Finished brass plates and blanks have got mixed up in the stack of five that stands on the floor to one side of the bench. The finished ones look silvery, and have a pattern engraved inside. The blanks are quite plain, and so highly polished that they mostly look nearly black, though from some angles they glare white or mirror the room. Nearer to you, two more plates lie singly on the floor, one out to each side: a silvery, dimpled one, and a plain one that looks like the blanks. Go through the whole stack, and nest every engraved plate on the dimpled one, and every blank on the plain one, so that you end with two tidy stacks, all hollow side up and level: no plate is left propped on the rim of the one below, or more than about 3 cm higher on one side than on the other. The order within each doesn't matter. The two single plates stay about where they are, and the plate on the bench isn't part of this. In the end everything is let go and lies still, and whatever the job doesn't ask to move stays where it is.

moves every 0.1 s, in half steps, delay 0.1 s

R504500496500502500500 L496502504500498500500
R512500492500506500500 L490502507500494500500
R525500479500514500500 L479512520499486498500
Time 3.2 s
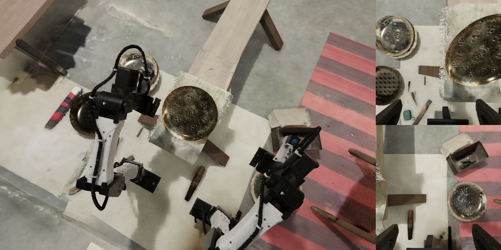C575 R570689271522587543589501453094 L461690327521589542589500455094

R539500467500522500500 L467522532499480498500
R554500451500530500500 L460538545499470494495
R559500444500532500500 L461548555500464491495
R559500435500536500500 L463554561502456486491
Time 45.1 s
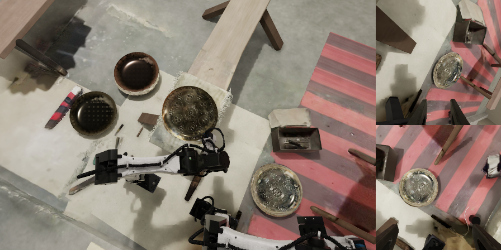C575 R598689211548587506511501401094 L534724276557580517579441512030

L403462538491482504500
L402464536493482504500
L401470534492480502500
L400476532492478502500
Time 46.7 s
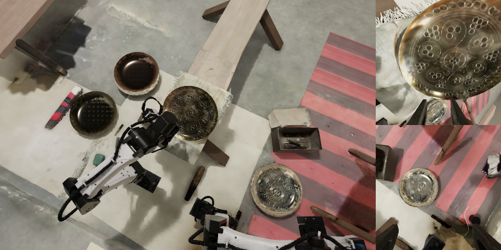C575 R598689211548587506511501401094 L485717310534582546556442559030

L419508521495466494500
L420508520495466494500
L423510521496466493500
L427510523496466493500
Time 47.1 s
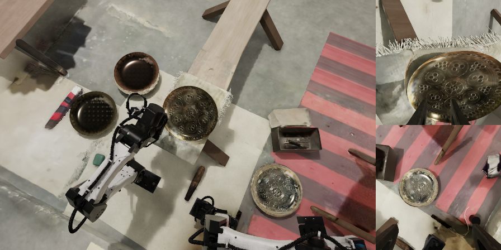C575 R598689211548587506511501401094 L471718318523582552541443572030

L433516527499468494500
L438516533501470493500
L445524541503474492500
L448524548504476491500
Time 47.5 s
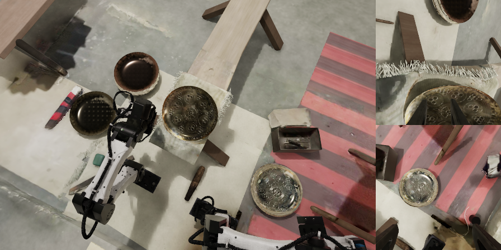C575 R598689211548587506511501401094 L458721324511584553525446580030

L455528554507480492500
L462528557509482491500
L465532560510484493500
L468534561512486492500
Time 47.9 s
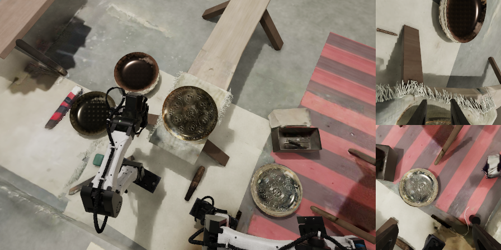C575 R598689211548587506511501401094 L449728332503585552511448584030

L470536564512490492500
L472536565514490493500
L473536567514492493500
L475536566514494493500
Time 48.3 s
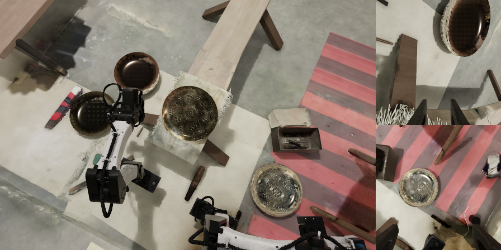C575 R598689211548587506511501401094 L443737339498586551504449586030

L473536567514494493500
L476538568515494495500
L478540567515496495500
L476542568515496495500
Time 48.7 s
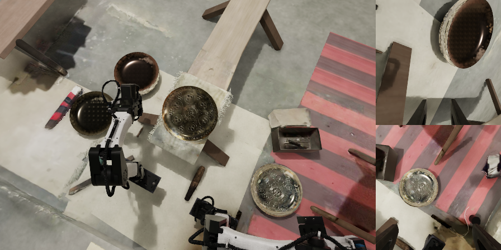C575 R598689211548587506511501401094 L437748349495586551497449586030

L475540566515496495500
L477538570515498495500
L479534573515498495500
L479526580518500496500
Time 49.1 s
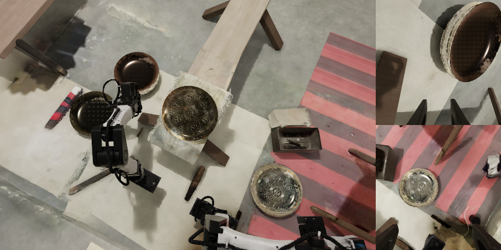C575 R598689211548587506511501401094 L433760356493587549493450586030

L487498569521500496500
L490490565521502496500
L492490560519502497500
L488500557516502496500
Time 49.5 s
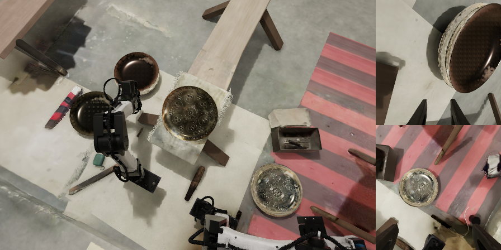C575 R598689211548587506511501401094 L430767363492586551492449585030

L490500547513502496500
L492494542513502496500
L496488540513504496500
L497486539513504496500
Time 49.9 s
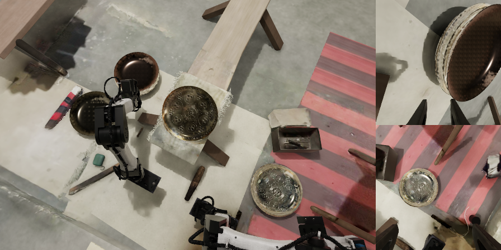C575 R598689211548587506511501401094 L429771366492586551491448585030

L497488535512504496500
L499488534512504496500
L498488532512504496500
L498486532512504496500
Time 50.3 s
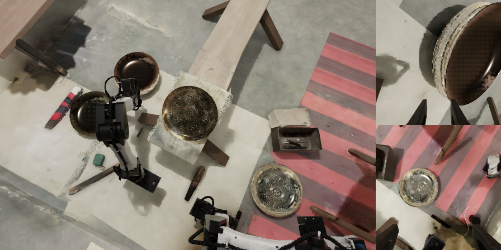C575 R598689211548587506511501401094 L428774369492585552491448585030

L498482528512504496500
L499478525512502496500
L498476523512502496500
L499476521511502495500
